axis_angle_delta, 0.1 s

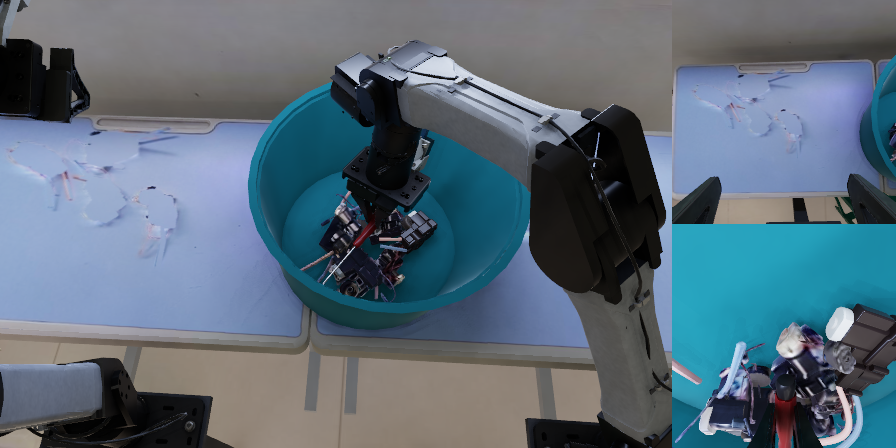R 291 -3 53, -22 12 -97, -50 -86 1, 14. L 278 356 307, 49 1 -87, -1 -100 -1, 92. Camera -72 7 719, 47 6 -88, 7 -100 -3

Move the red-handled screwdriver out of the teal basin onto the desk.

right position: 0.6 0.3 3.5; rotation: 0.55 -0.83 0.06 1.8; gripper: 0.0
left position: 0.0 0.0 0.0
